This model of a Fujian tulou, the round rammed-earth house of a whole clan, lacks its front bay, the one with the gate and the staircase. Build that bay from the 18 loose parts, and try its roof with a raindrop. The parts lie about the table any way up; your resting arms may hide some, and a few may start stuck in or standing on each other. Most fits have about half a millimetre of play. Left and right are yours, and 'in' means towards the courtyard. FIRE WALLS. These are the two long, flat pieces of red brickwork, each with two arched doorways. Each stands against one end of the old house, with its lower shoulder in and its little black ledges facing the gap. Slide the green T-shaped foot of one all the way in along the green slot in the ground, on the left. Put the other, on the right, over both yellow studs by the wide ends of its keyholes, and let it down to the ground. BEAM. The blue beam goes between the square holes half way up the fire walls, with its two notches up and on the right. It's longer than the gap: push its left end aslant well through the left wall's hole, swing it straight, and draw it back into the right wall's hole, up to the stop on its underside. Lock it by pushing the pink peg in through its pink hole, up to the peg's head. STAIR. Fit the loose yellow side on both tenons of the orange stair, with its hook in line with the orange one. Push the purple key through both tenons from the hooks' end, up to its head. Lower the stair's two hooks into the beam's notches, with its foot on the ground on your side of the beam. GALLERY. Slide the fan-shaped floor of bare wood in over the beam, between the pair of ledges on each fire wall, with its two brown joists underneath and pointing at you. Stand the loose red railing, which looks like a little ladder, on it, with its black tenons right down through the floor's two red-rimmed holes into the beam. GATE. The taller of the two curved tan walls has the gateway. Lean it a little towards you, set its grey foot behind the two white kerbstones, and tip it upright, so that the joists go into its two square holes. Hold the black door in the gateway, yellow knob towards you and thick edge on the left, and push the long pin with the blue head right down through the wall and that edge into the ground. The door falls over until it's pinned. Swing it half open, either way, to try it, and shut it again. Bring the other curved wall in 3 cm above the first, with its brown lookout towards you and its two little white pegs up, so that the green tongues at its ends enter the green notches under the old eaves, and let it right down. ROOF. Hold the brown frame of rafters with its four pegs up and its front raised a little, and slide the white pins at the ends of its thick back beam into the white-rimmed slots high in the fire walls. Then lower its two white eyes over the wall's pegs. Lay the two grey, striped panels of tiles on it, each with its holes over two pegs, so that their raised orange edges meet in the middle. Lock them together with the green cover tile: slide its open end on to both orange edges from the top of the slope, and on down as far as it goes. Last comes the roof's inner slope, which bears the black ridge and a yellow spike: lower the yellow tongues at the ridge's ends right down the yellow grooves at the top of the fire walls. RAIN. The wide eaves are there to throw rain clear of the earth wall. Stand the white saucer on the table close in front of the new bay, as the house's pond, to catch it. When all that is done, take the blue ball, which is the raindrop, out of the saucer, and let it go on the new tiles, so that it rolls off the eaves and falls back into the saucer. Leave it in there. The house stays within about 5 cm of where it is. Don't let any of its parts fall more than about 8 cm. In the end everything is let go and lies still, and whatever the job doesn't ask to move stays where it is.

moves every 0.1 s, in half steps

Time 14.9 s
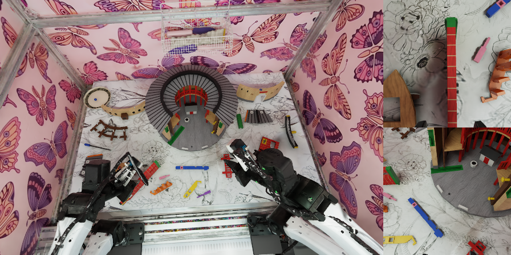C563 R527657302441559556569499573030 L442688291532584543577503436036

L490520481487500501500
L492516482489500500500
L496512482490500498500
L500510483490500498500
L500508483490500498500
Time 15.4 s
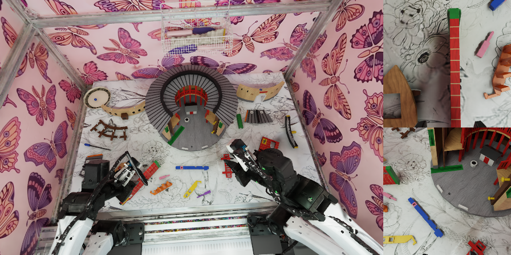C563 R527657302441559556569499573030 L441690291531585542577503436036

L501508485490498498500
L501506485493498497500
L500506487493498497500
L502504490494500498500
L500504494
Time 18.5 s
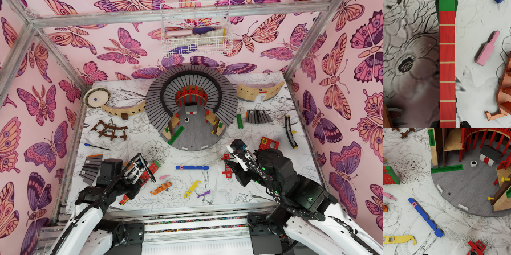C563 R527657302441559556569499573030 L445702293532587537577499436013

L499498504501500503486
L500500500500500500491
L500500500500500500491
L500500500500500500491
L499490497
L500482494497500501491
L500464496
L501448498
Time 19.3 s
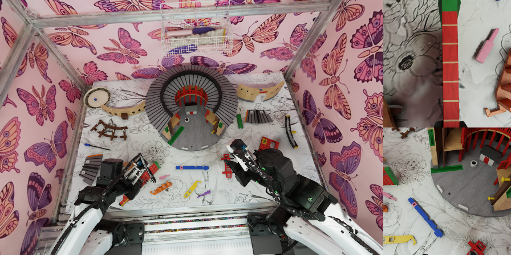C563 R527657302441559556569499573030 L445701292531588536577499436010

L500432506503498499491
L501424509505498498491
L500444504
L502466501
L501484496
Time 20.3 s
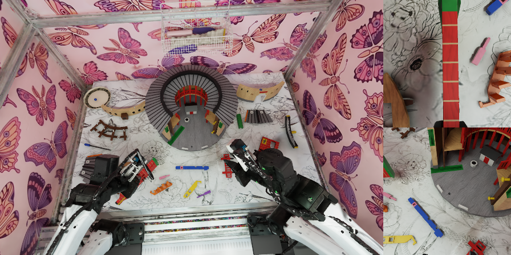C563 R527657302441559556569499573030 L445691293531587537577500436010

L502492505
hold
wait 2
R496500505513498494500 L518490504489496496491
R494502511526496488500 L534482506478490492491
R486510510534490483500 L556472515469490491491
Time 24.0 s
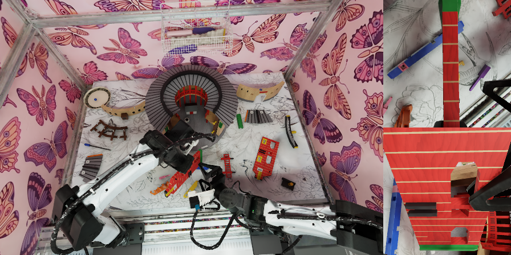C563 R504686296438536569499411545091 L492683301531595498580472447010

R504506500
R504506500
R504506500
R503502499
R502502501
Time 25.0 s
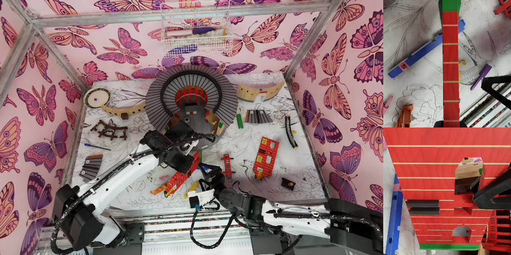C563 R505688297438535570498410544091 L492683301531595498580473447010

R481502523
R476500523500498504500
R471496521
R472488517500496506500
R471482515501496509500
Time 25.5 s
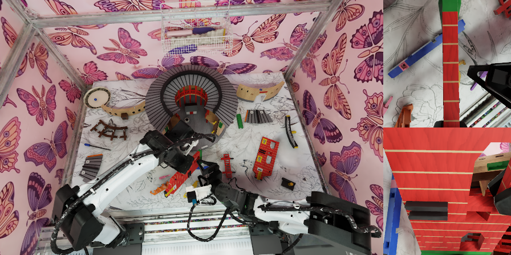C563 R503692301440537571497410544091 L492683301531595498580473447010

R472484513501496509500
R474488514500496506500
R475488514500496506500
R475486514502496507500
R476488512500496506500
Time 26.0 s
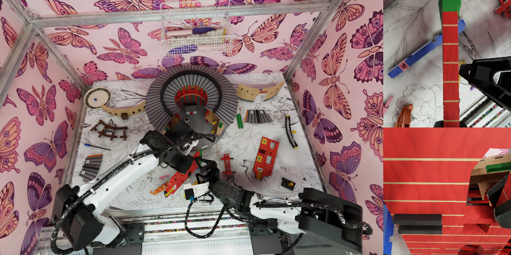C563 R501693303440536572498410544091 L492683301531595498580473447010

R477488511500496506500
R478486509500496506500
R480486507500496506500
R483488506500496504500
R485488505500496504500
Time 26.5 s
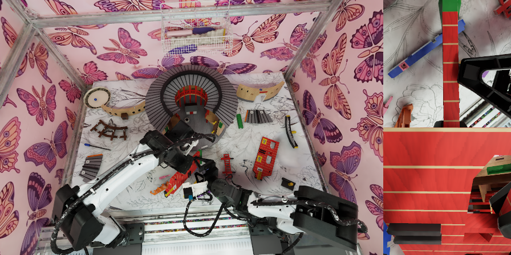C563 R500693304440536571498410544091 L492683301531595498580473447010

R483486504500496504500
R483486504500496504500
R486486503500496504500
R489490502
R494496500499498502460
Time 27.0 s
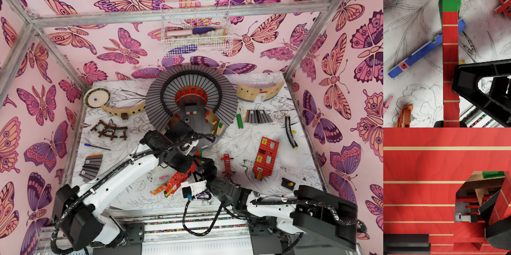C563 R499691305439535571499410544086 L492683301531595498580473447010

R496498500499498502460
R497496501499500502460
R497496501499500502460
R497496501499500502460
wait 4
L500500500500500500514
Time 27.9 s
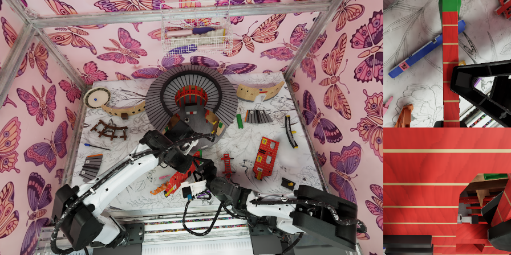C563 R498692305438536570498410544080 L492683301531595498581473448011

L500500500500500500509
L500500500500500500507
hold
R504504500
R504504500
R504504500
R504504500
R504504500
R504504500 L494490500
R504504500 L489482500
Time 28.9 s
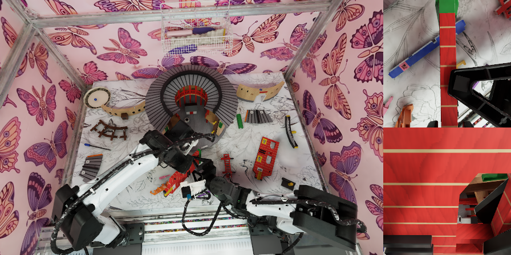C563 R498691305438535570499410544080 L492683301531595498580473447019

R503502499 L487470500
R503502499 L487460500
L485446505
L485436507
L486450503
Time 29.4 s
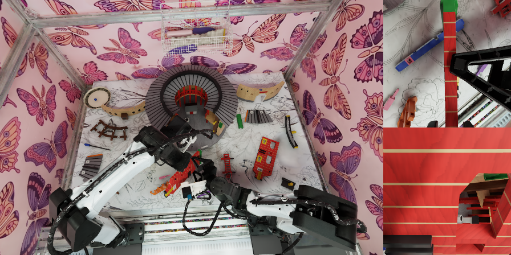C563 R498691305438536570499410544080 L490676302531595499580473447019

L490468498
L492486493
L495492496
L498490499
L500490500
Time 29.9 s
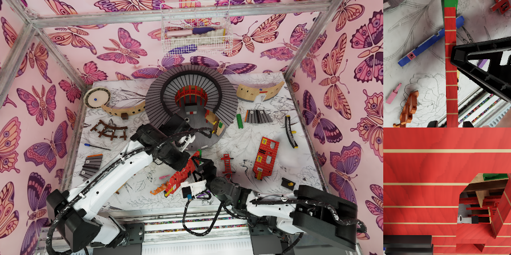C563 R498691305438535570499410544080 L489675301530595498580473447019

L501490503
L501492503
L502496501
hold
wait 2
L492496516507496488500
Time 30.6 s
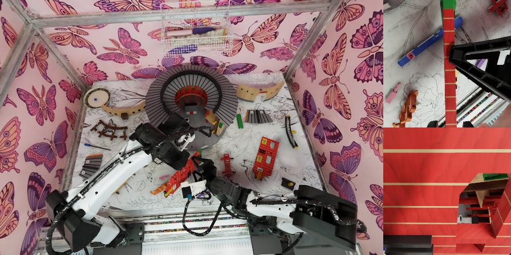C563 R498691305438535570499410544080 L489673301531595498580472447019

L482494532515492478500
L455496541524486471500
L441500544530482466500
L462504533522488474500
R492500504493500508490 L462504533526490476500
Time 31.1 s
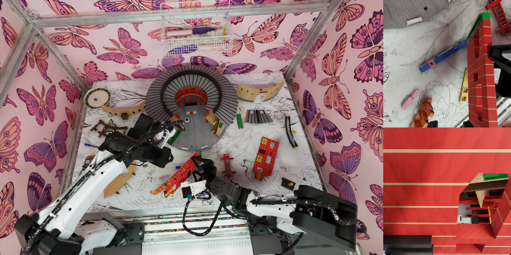C563 R498691305438535570499410544080 L477672307545588513582466454019

R483500506485502518490 L458510533529490474500
R480500507485502518490 L457516524525490479500
R469498514478502524490 L449510523531486480500
R460490521475502531490 L449510523536486479500
R461486519479502528490 L456514515530490483500
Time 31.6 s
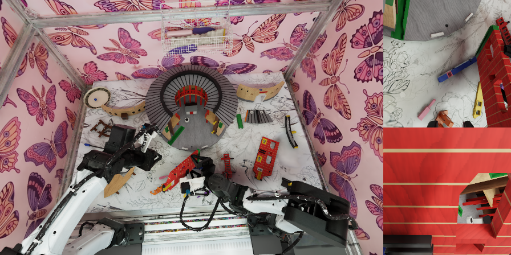C563 R496693307437537568509416554080 L464674309552579532583462458019

R458488521477502532490 L449516515533488485500
R456490522472502534490 L449518515538488484500
R461490519478502530490 L458520510530490488500
R457488522475502531490 L457522505529488492500
R456490522475502533490 L456526503530488494500
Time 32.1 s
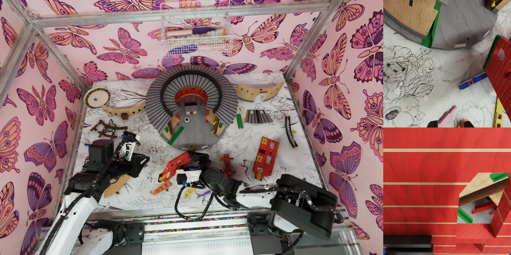C563 R490694311433536565524428565080 L453678308552569551585463462019

R461490519479502528490 L465530497523490496500
R462490522476502529490 L465530496522490498500
R457490522473502533490 L468528499525492496500
R450490530469504537490 L477526500518494496500
R449494532468504539490 L488514504513498499500
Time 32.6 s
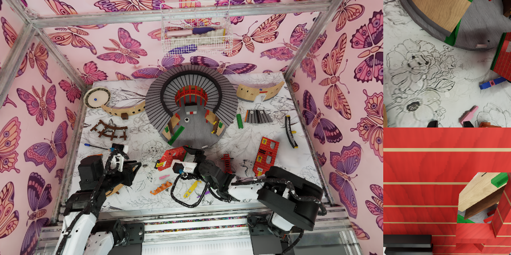C563 R484695316430535562538445574080 L444684305548562562588465467019

R448494530466504540490 L502500511509504499500
R448494530466504540490 L505502508506504500500
R448492532465504542490 L506506507504504500500
R449490532465504542490 L506506507
R452494531468504539490 L502508505
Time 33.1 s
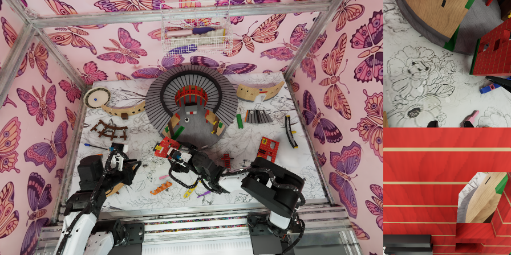C563 R476696322425531559552472581080 L445684306548560564587466465019

R458494527472502534490 L504508501
R465492519479502526490 L502504501
R472492517486500520490
R475490516489500517490
R475494516490500515490
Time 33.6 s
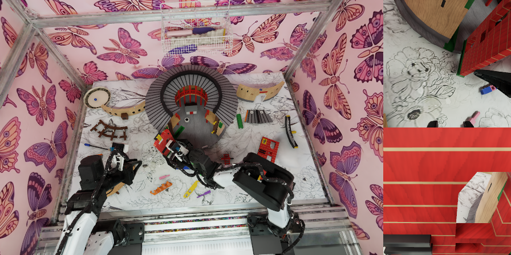C563 R471697326423528557557489582080 L445684307549559564587466464019

R480496514491500512490
R480496514493500512490
R479496516493500512490
R477496515493500512490
R482496513495500509490
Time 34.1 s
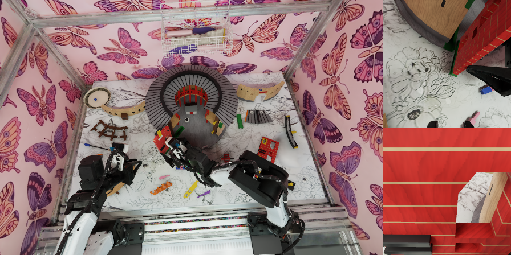C563 R469697328422527557558498581080 L445684307549559564587466464019

R486492508497498507490
R489492507
R489494507
R489494507
R490494505
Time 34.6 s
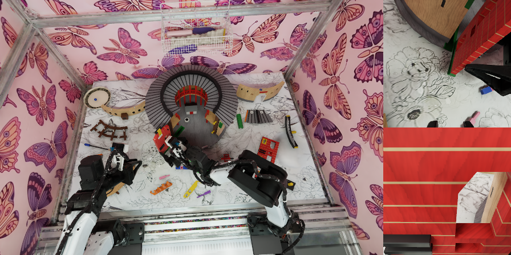C563 R468697328422526556558500581080 L445684307549559564587466464019

R494496504
R497498503
hold
hold
hold
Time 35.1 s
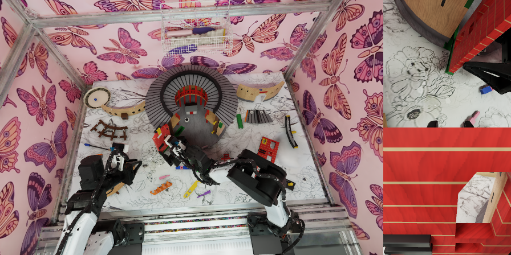C563 R467696329421525556558500582080 L445684307549560564587466465019

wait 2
R497504497
R491506495
R491512496
R493514502
R492514504
R492514504
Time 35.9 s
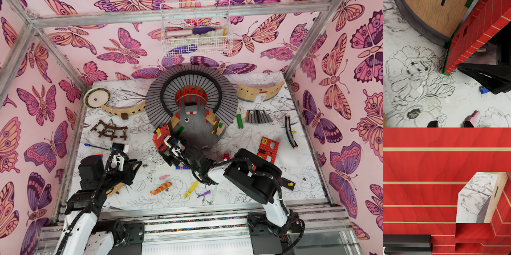C563 R466700329421526556558500582080 L445684307549560563587466465019

R495508502
R496504500
R498500499
R498500499
hold
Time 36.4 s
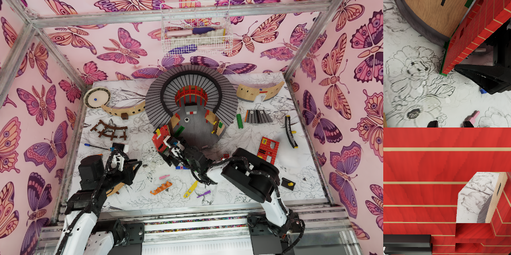C563 R466701330421526556558500582080 L445684307549560563587466465019

R498502499
R498504499
R499508497
R501510498
R501512498
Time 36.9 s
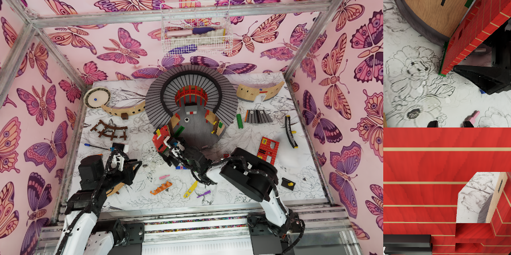C563 R466702330421525556558500582080 L445684307549560563587466465019

R501514498
R501516498
R501510498
R499504497
hold
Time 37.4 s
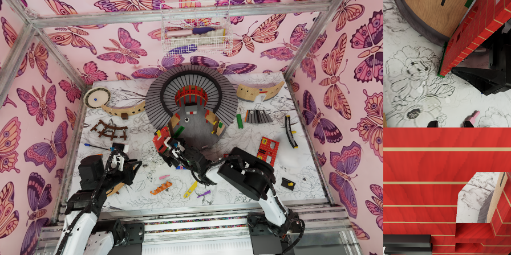C563 R466704330421525556558500582080 L445684307549560563587466465019

hold
hold
R501504498
hold
R499504497
R499504497
R501504498
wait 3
R502504501
R504504501501502498490
R507504503
R512504507
R512504507
R512504507
R511504504
R511504504
R512504507
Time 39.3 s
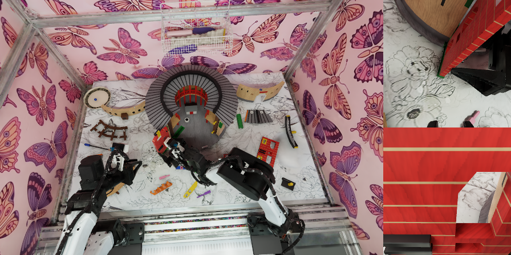C563 R466704330421525556558500582080 L445684307549560563587466465019

R512504507
R512502509
R511502511
R511502511499500497490
R510502512
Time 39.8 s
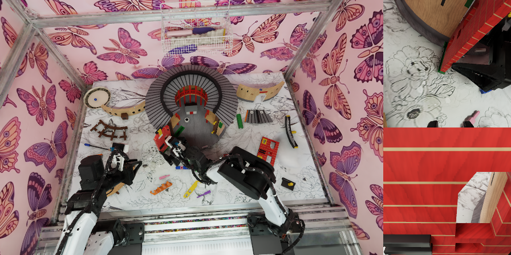C563 R467704332422525557559500581080 L445684307549560563587466465019

R508502507
R506502507
R505502504
R503502503
R503502503
R503502503
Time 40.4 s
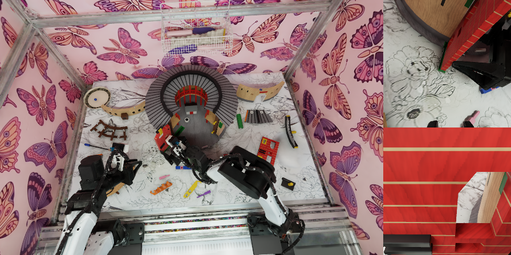C563 R467704332422525557559500581080 L445684307549560563587466465019

R504502501
R504502501
hold
hold
hold
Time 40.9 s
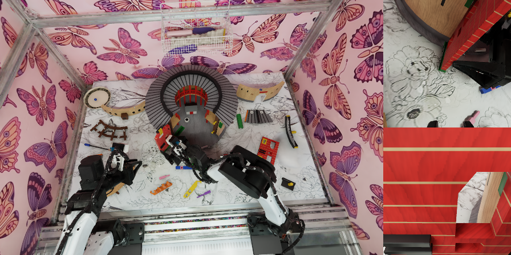C563 R468704332421525556558500581080 L445684307549560563587466465019

R501504498
R498504493500500496490
R501504498
R504502501
R503502503
R504502506
R506502507
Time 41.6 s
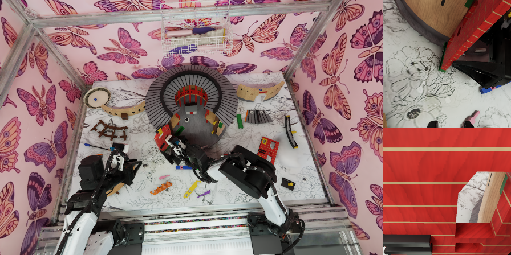C563 R467704332421525555557499582080 L445684307549560563587466465019

R506502507
R507500509
R508500512
R510500514
R511500517
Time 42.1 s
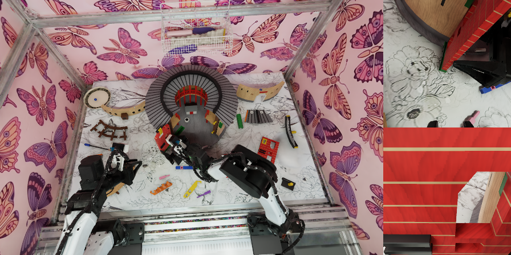C563 R468704332420526554556500583080 L445684307549560563587466465019

R514500520
R515502523
R518502526501506498490
R521502529501508498490
R519502529501510498490
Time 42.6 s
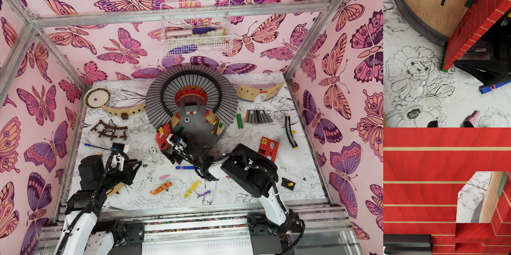C563 R468704332418526551553501585080 L445684307549560563587466465019

R519502529501512496490
R519502529501512496490
R519502529501512496490
R519502529501512496490
R517502528501512496490
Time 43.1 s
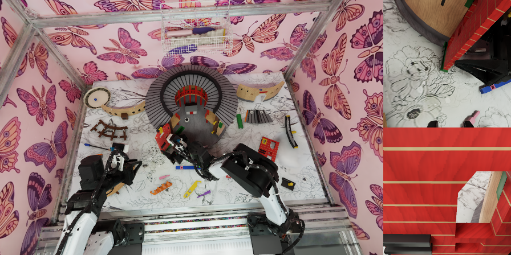C563 R468704332418526551553501585080 L445684307549560563587466465019

R517502528503512497490
R517502528503512497490
R517502528503512499490
R517502528503512499490
R518502526503512499490
R518502526503512499490
R517502528503512499490
R517502528503512499490
R518502526503512499490
R516502525503512499490
R511502517503510499490
R506502507503508499490
R502502501503506499490
R500502496501504498490
R498502495503506499490
R498502495503508499490
R496502492503510499490
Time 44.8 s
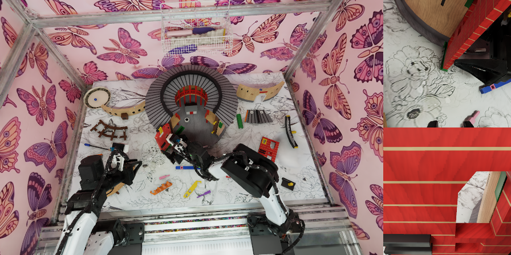C563 R468704333419527553555500584080 L445684307549560563587466465019

R495502490502508501490
R494502487502506501490
R493502485
R492500482
R493498480
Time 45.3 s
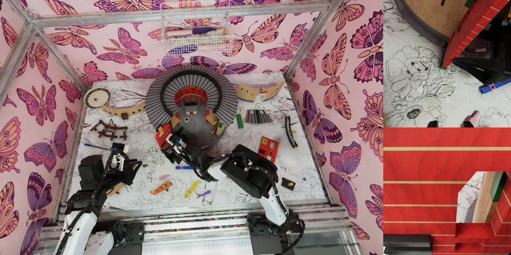C563 R468704333422527556558499582080 L445684307549560563587466465019

R496500483
R500500489500502504490
R499500491
R498500489
R496500488
R496500488
R497500486
R496500488
R496500488
R498500489
R499500491
R501500492
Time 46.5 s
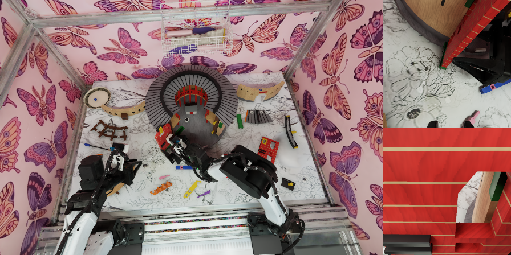C563 R468704334422526557559499581080 L445684307549560563587466465019

R500500494
R500500494
R500500494
R500500494
R500500494
R498500493
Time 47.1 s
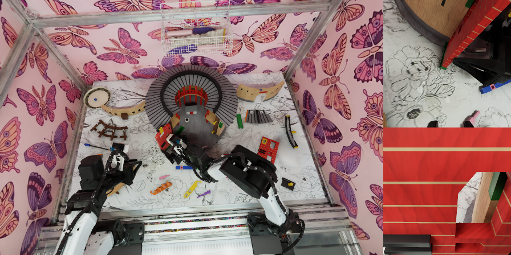C563 R469704333422526557559499581080 L445684307549560563587466465019

R498500493
R498500495
R498500495
R501500498
R502500501
R504500501498496499490
R504502501498494499490
R502500501498494499490
R502500501498494499490
R505500504498494499490
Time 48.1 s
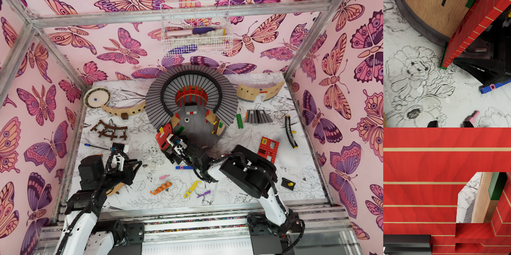C563 R469704333422525557559499581080 L445684307549560563587466465019

R506500507498494499490
R507500509
R510500514
R511500517
R512500519
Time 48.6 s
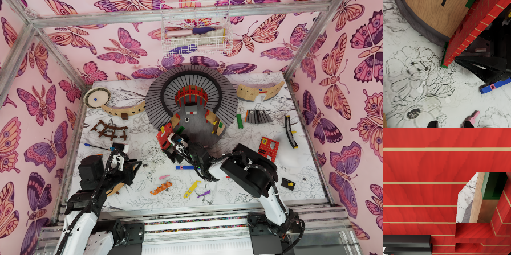C563 R469704334421525556557500582080 L445684307549560563587466465019

R511502517
R508500514
R508502514
R506502513
R507502511
R507502511
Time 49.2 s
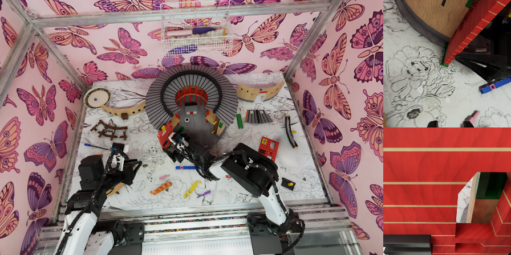C563 R470704335420525555557500582080 L445684307549560563587466465019

R505502510
R503502510
R502502507
hold
R497500497
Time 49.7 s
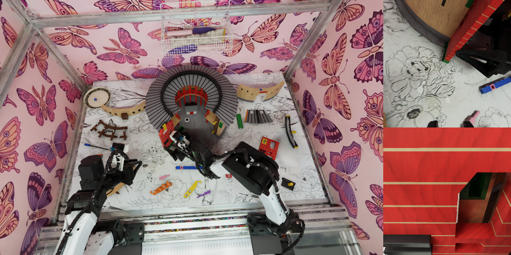C563 R471704337421525555557500582080 L445684307549560563587466465019

R495500496
R495500496
R495500496
R498500495
R498500495
R497500497
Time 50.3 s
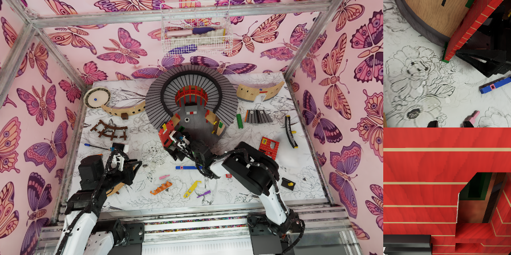C563 R471704337421526555557500582080 L445684307549560563587466465019

R497500497
hold
R501500498498500499514 L494504504502492511500
R500500500500500500508 L488506508502484522500
R500500500500500500507 L489502513508478531500
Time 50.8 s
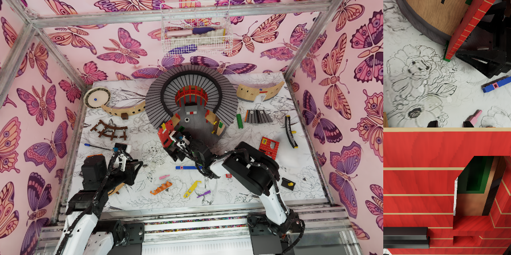C563 R472705337422529556558500581088 L446685306545562564589472465019

R496492499 L485498516512474537500
R504484495504498506500 L485492518516472536481
R512478492506498507500 L482488519520470537481
R521476484506498507500 L482484519520468537495
R523468479506498507500 L482482519523468536500
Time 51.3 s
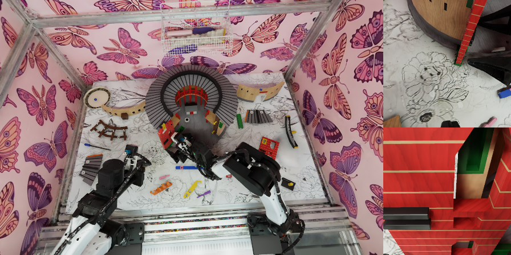C563 R474706335422530556558500581088 L450684307528564572595495468000

R529462474506498507500 L482480519525466537500
R536462473506498507500 L483474522527466536500
R551456477501504503500 L489472524528468534500
R565448482496510499500 L494466528531468531500
R548454490498510499500 L488464526526472521500
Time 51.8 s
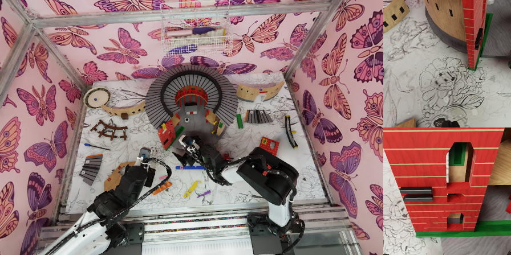C563 R483699330424530557560499580088 L453684308508559580595521475000

R548454490497510497500 L497466531527476514500
R554466488491512495500 L508470535529478509500
R559476484490512492500 L517476534527484508500
R561460486491512495500 L525492537523488502500
R561460485489514494500 L523506541520490499500
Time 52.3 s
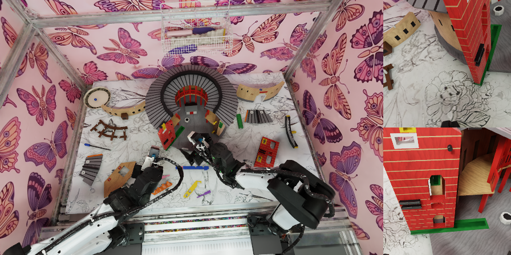C563 R493687328429531563566498575088 L458684312499551586594530483000

R558474483488512493500 L522516538515494499500
R558472483489512494500 L517530534513494500500
R560476482488512491500 L512532537513494499500
R556482482486512491500 L506530534511494498500
R556472482488512493500 L501536532509494499500
